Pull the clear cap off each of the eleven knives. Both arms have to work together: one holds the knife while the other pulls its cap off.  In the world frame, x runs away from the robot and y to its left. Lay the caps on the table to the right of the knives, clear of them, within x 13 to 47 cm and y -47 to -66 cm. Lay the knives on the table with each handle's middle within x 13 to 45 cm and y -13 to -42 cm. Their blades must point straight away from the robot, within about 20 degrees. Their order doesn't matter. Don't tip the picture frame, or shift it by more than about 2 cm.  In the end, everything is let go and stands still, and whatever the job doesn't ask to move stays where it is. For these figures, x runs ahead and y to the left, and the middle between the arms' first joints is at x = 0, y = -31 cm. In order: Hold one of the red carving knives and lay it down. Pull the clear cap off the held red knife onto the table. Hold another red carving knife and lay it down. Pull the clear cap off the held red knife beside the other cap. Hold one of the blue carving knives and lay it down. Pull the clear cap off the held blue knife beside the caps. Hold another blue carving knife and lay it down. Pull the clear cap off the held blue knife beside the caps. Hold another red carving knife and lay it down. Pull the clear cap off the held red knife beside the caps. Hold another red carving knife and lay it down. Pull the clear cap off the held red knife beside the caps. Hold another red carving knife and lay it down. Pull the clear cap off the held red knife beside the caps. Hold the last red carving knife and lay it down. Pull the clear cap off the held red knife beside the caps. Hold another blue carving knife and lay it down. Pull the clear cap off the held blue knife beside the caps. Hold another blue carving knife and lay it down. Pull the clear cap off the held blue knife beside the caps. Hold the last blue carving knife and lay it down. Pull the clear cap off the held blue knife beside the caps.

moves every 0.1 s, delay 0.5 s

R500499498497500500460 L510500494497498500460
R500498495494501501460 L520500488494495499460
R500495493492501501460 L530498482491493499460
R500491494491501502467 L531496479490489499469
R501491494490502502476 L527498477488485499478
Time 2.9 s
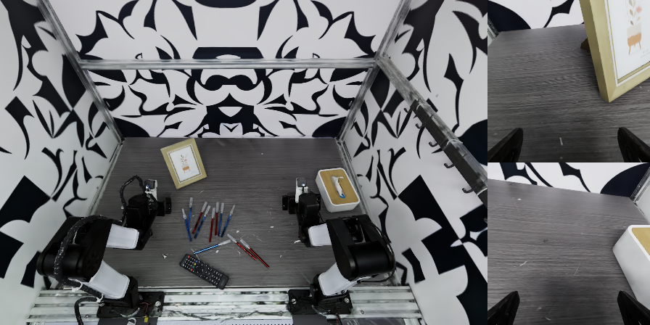C551 R559706378506544589599487499095 L414707377497543590600509499096

R501495492488502502492 L525502475486483499493
R501498489486502502500 L522504472485482500500
R501499488485502503500 L520504471485482500500
R500498488486501503500 L520503470485482500500
R500497487486501503500 L519504470485482500500
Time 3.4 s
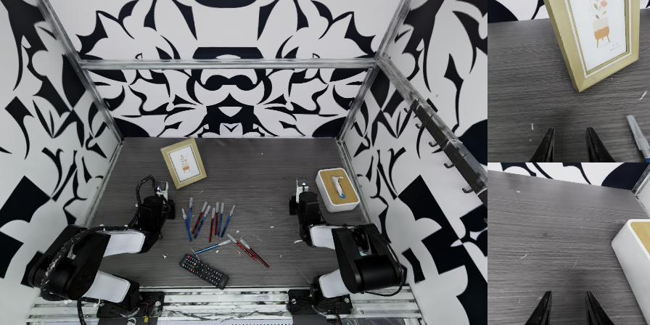C551 R559705376507551586599487500028 L427707372497550587600508498030

R501497487486501503500 L519506469485482501500
R501495487486502503500 L519509468484482502500
R501494487486502503500 L519508467484483502500
R501494487486502502500 L519505468485483501500
R501494486486502502500 L518504467486484501500
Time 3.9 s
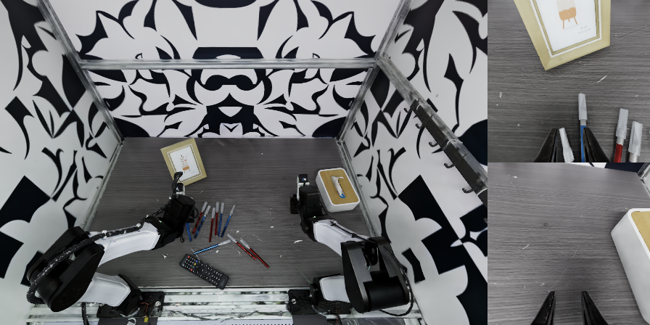C551 R559704373507563577599489500024 L444705364491563577600504509027

R502493486486502502500 L519504467486484501500
R502493485486502503500 L521504466485485501500
R502493485487502503500 L522504466484486500500
R501495485486501503500 L523504465484487500500
R500495484486501502500 L522504464484487500500
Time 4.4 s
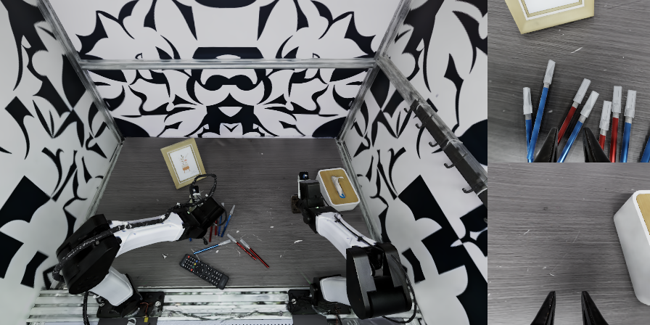C551 R559703369507575566600490501024 L460706355485576563598501522027

R501495485485501502500 L523504464484488500500
R501497484485501502500 L523504464484488500500
R501498483484501502500 L523503465484488500500
R501498482484501502500 L524503465484488500500
R501497483484501503500 L523503465484488500500
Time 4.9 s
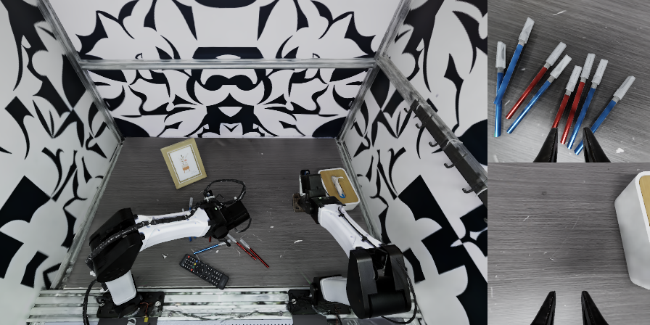C551 R559700366506584554600492501024 L476706346483585550594499535027

R501497483484502503500 L523504464484489500500
R501496483484501502500 L523504464485489500500
R500496482484501502500 L524503464485489500500
R500496481484501502500 L524503465485489500500
R501496481484501502500 L523503465485489499500
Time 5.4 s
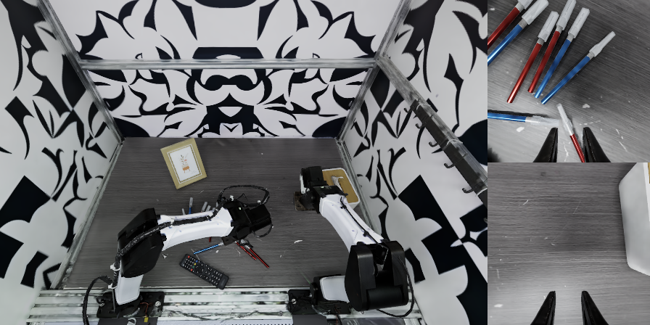C551 R560698362505591541600494502024 L493706336487593534589496546027

R501496480484501502500 L523503465485489499500
R501495481484501502500 L521504466486490500500
R500496483487500502500 L512504473489492502500
R500496484488500502500 L506510477490494503500
R500496485489500502500 L502514480491494504500
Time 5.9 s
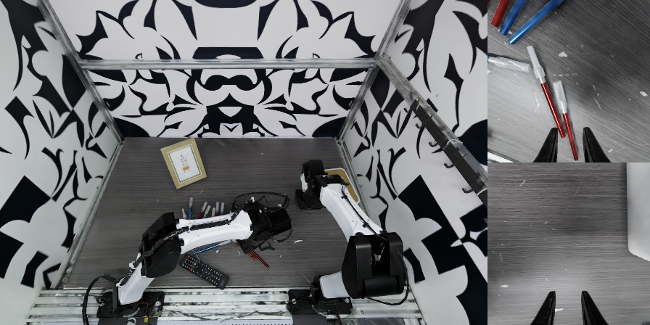C551 R560696359503596526600496501024 L509706326494598519583494556027

R500496486489500501500 L503516482492495504500
R500496488490500501500 L504516483493496503500
R500497488491500501500 L503513484494497503500
R500497489492500501500 L502509488495497503500
R501497490493500501500 L499510492496498503500
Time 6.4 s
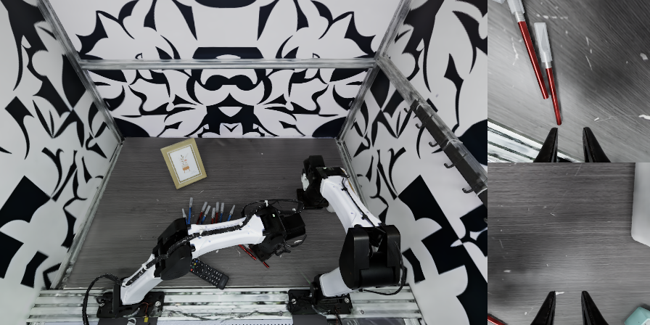C551 R560695355502599514600498501024 L521706318501600508577494563027

R501496491493500501500 L496512494497499504500
R501496491493500501500 L493514494497499505500
R500496491493499501500 L491517494497499506500
R500496491493499501500 L489520493497499506500
R500497491494499501500 L488519494497500507500
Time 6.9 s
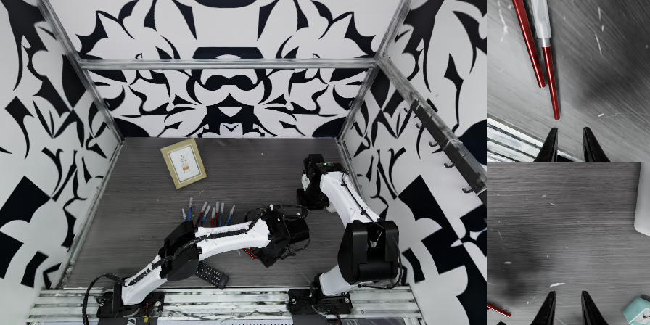C551 R560695353501600507600499501024 L525710314503600503574496567027

R500497492495499501500 L488515494497500506500
R500497493496499501500 L490510495498500506500
R500497493496500501500 L490509494498500506500
R500497494496500501500 L489508494498500506500
R500497494496500501500 L489508494498500506500
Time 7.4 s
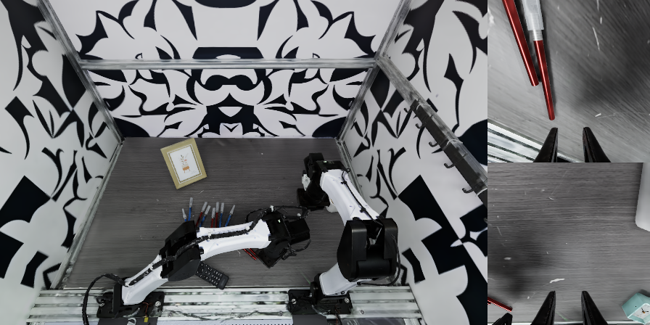C551 R560694353501600503600499500024 L526712314504600502574495567027

R500497494496500501500 L489508494498500506500
R500497494496500500500 L489508494498500506500
R500497494496500500500 L488508494498500506500
R501498495497500500500 L489507495498500506500
R500499495 L489507495498500506500
R500499496 L490506495498500505500
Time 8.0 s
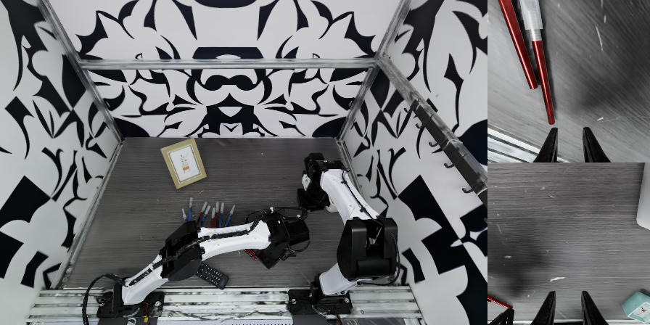C551 R560694352500600502600500501024 L526713314505600502574495567027

R500499496 L490506495498500505500
R500499496 L490506495498500505500
R500499496 L491505496498500505500
R500499496 L492504496498500505500
R500499496 L492504496498500505500
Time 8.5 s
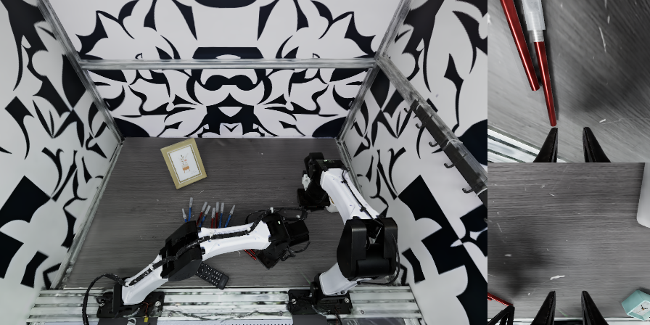C551 R560694352500600501600500501024 L526714314504600502574496567027

R500499497 L493504496498500504500
L494503497499500504500
L494502497499500503500
L494502497499500503500
L494502497499500503500
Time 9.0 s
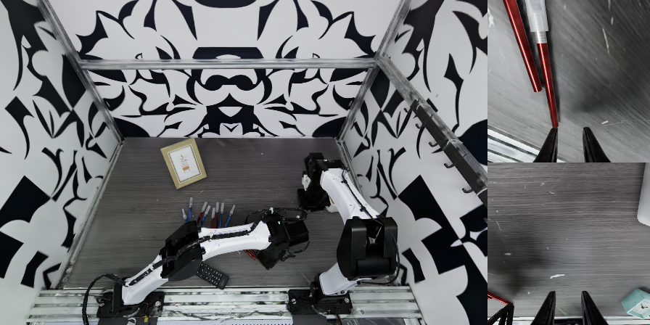C551 R560694351500600500600500501024 L525714314503600501574497567027

L494502497499500503500
L494503497499500503500
L494503497499500503500
L495502497499500503500
L496501498
L496501498
L497501499
L498501499
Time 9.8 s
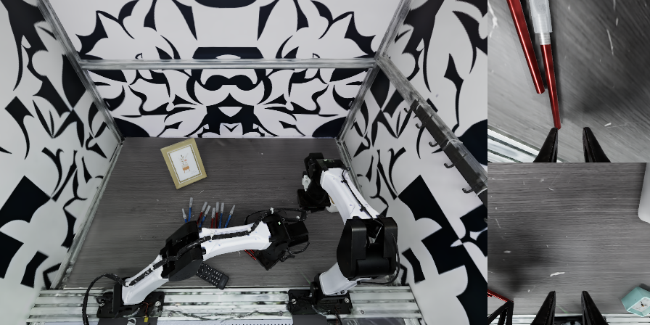C551 R560693350500600499600500501024 L524715313502600501574498567027

L498502499
L496502497
L494502495
L492502493
L493498493
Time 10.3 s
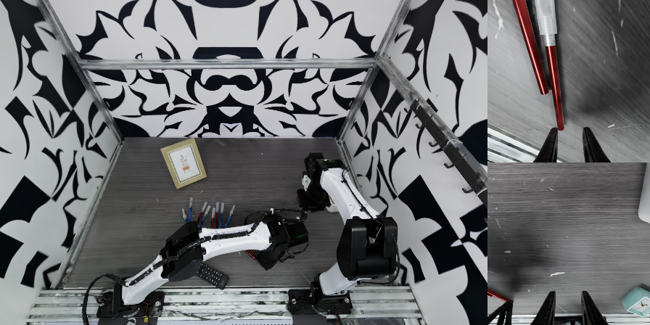C551 R560693351500600499600500501024 L523715313500600500574499567027

L496493494501501498500
L500487496501501496500
L503486499501501495500
L505489501501501495500
L505489501501500495500
L504492501501500495500
L505495501501500495500
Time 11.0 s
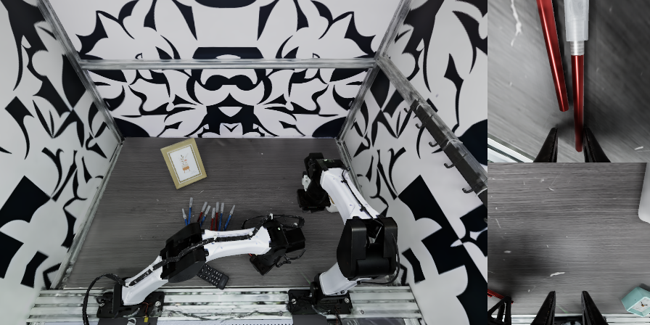C551 R560693351500600499600500501024 L519720310494600499574505567027

L505497501501500496500
L505499501501500496500
L500500500500500500500
hold
hold
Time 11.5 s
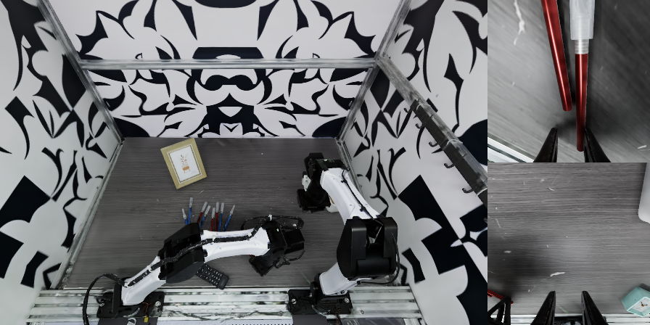C551 R560693351500600499600500501024 L519720310496600499575504567027

hold
R500500501500500500522 L501500501500500500473
R500500501500500500522 L503500502500500500473
R500500501500500500512 L504500503500500500490
L505500504500500500494
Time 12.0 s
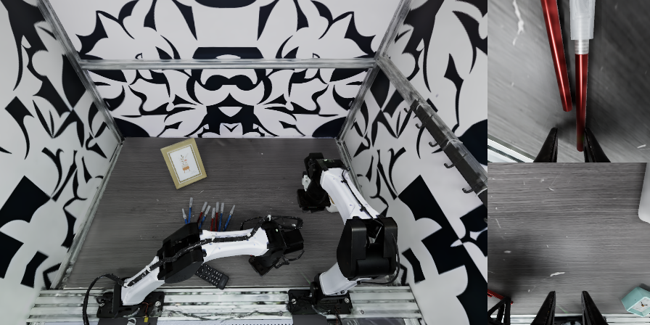C551 R560693351500600499600500501024 L519720310497600499575503567027

L503491503500500500494
L502481503500500499494
L497467503501502498494
L493457503502503497494
L491452502502503496494
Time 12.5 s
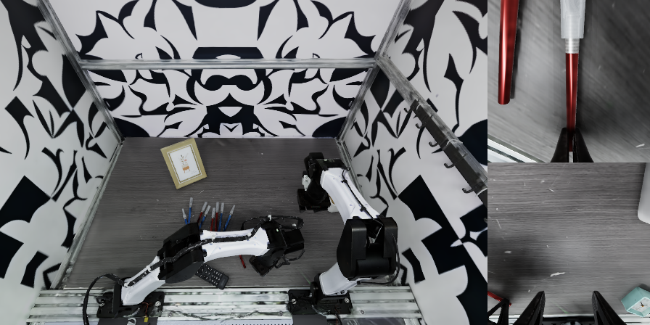C551 R560693351500600499600500501045 L520720310497600499575503567007

R490501499500500504500 L483453506506509490494
R479501499500500508500 L475461510508514486494
R465502498500500513500 L470473513510517485494
R455502498500500516500 L480480520511518483494
R456503498500500515500 L493485523511516483494
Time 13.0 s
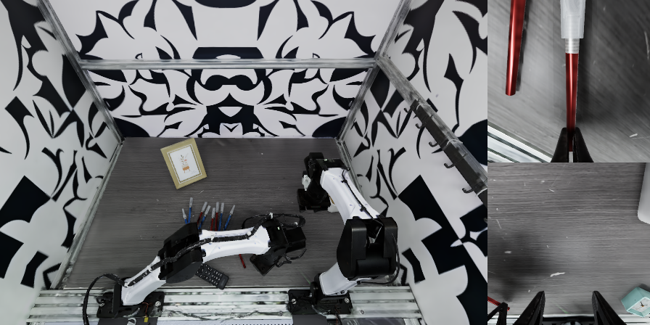C551 R560693351500600499600500501045 L519716310496600499575504566007

R455503497500501517500 L495486523511516483494
R453504497499502518500 L494486521511516482494
R455505496499502517500 L493484520510515483494
R452505496499501518500 L492482520509515482494
R450505496499501519500 L494482519509516481494
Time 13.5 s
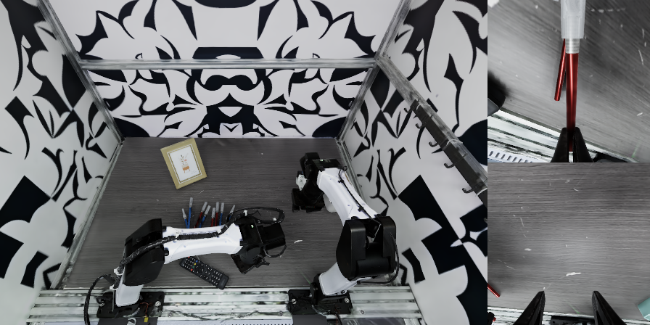C551 R552693351490599499599510502045 L506707310506600503584494554007

R453504497500501518500 L494484516508516482494
R451504497500502519500 L493484515507517481494
R450503498500502519500 L494483516507518480494
R452502498500502518500 L494483515507517481494
R451500500500501519500 L494482514507517481494
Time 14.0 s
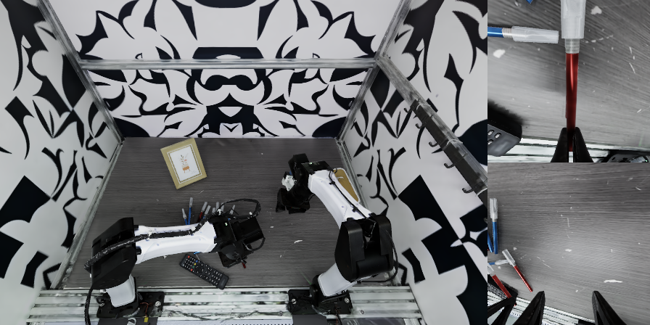C551 R536693350471596499596529502045 L498707314519598507590479539007

R449501500500501520500 L494482514507518480494
R453502499500501519500 L494483513506518481494
R454502499500501518500 L496483511506516482494
R459500500500501517500 L501483509506515484494
R462500501501501516500 L503484507506513486494
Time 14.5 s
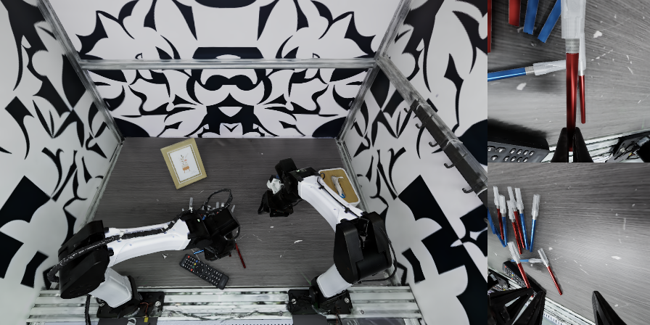C551 R519695348452588498588548500045 L489707318534594506591465524007

R468500501501501514500 L504484507506511487494
R474500500501501511500 L504485507506508488494
R478499500501500509500 L505485506506506490494
R481500499500500508500 L507485506506505491494
R483501498500499508500 L508486506506504492494
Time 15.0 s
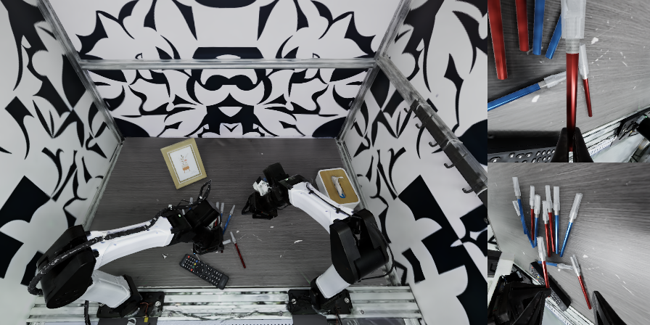C551 R504695348437577498577563500045 L483706321547588500588453512007

R484502497500499507500 L507486507506502493494
R484502497500499507500 L507486507506502493494
R484501497500499506500 L507487507506501493494
R487502497500499506500 L507487507506501493494
R490502496500499504500 L506487507506501493494
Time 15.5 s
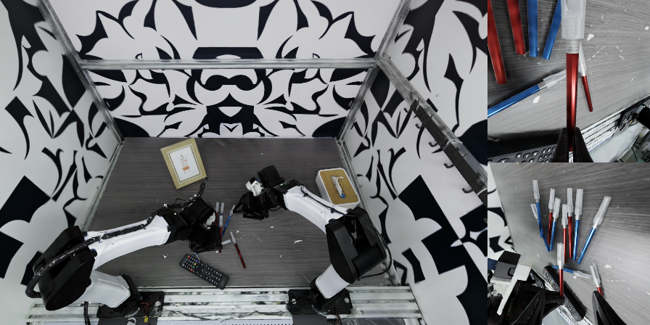C551 R497695348429571500571571499045 L482706321551586497586449506007

R493502496501499503500 L506486507506501493494
R494502496501499503500 L507486507506501493494
R495502496501499503500 L507486507505501493494
R496503496 L507487507505501494494
R495502496 L507487507505501494494
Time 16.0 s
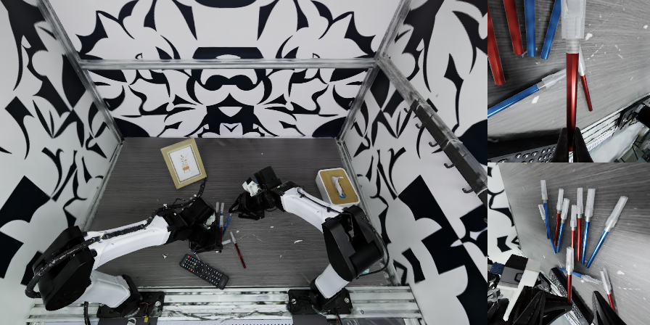C551 R493695349426567500567574498045 L482706321551586497586449505007

R495501496 L507487507505501494494
R496501496 L506487507505501494494
R496501495 L506487507505501494494
R496501495 L506488507505501494494
R496501495 L506489507505501494494
